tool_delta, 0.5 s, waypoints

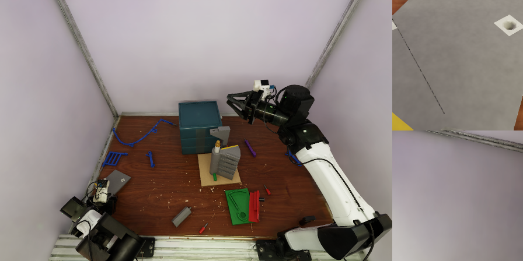R 117 400 469, -84 5 54, 15 98 15, 20. L -403 845 306, -6 69 72, 99 10 -2, 63. Camera 874, 0 77 64, 100 0 0

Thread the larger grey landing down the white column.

R500500500500500501499 L500501500499500500438
